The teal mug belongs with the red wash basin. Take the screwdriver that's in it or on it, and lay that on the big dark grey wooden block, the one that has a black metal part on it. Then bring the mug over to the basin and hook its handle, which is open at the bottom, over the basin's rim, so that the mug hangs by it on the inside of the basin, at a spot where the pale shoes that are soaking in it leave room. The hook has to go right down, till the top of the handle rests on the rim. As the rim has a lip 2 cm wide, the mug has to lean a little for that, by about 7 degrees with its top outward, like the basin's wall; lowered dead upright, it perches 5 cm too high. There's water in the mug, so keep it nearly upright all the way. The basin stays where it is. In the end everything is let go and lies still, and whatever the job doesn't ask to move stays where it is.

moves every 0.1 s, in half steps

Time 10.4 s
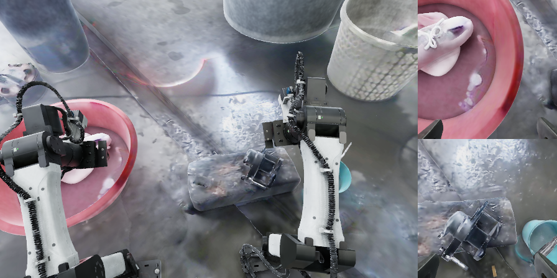C557 R549654351494587549599500512094 L413657337497588547600500507094

R525496506512514500460
R551490514523528497460
R598498507535552497477
R630496499545570495500
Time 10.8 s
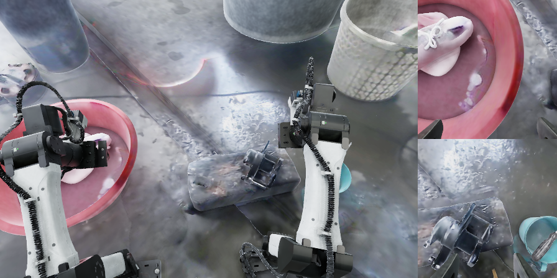C557 R555657352498586551600501502053 L413657337497588547600500507094

R648520482539580494500
R649540476531580495500
R641570475516576498500
R634590472508572499500
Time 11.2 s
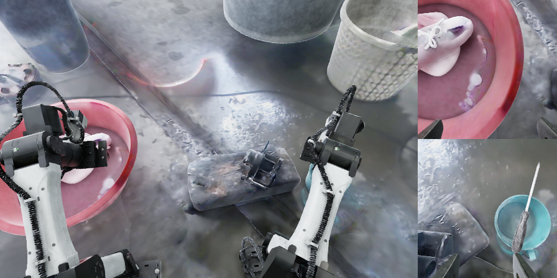C557 R579671345522582552590503457052 L413657337497588547600500507094

R611586472502560500500
R595582474498550502500
R568564480494536501500
R545556481491524505500
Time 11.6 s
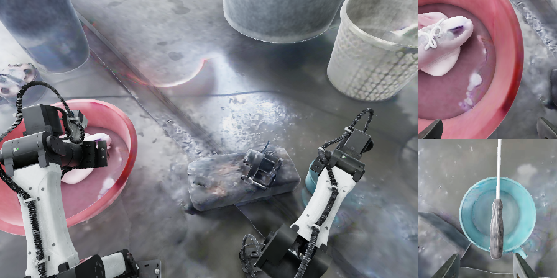C557 R591687339529586541577504437052 L413657337497588547600500507094

R526528490496514501500
R519508495498510498500
R512498500501506496500
R512498500501506496500
R512498500501506496500
R512498500501506496500
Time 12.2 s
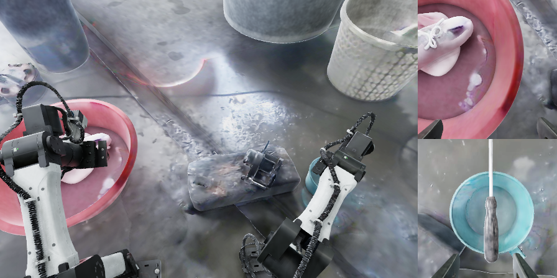C557 R593689338530587539575504434052 L413657337497588547600500507094

R510498500501504496500
R506500499
R504500499
hold
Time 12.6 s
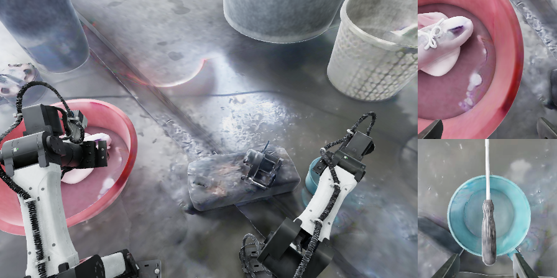C557 R594689338532587538574503433052 L413657337497588547600500507094

hold
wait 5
R508510511505496497500
R519520523509494493500
R528540531509492491500
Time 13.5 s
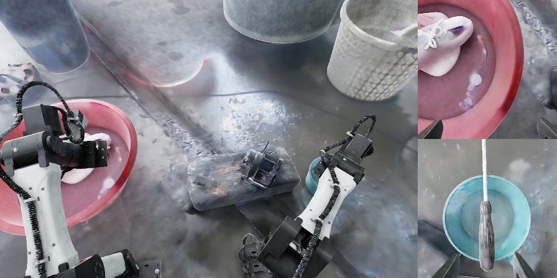C557 R595692339533586539573503432052 L413657337497588547600500507094

R532550539509490491500
R527554536507492495500
R522548532504494499500
R511534522502494500500
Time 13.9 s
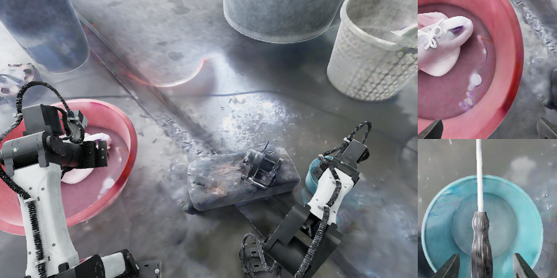C557 R599702341533586538573502432052 L413657337497588547600500507094

R502528512500494502500
R497516508500494502500
R495508507500494502500
R497502510502492502500
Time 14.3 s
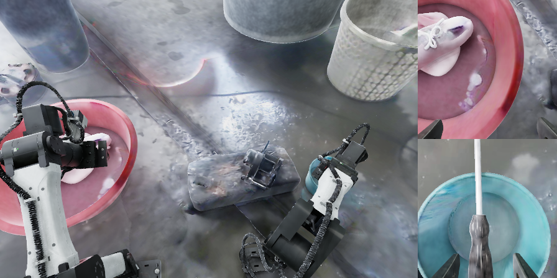C557 R599705341533587538573502432052 L413657337497588547600500507094

R497500510502492502500
R495502507502492502500
R497500508500494502500
R497500508502494502500
R497498508
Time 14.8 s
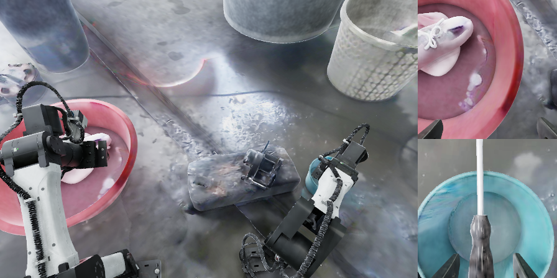C557 R599706342532587538574502433052 L413657337497588547600500507094

R497496506
R499494504
R502494502
R502494502
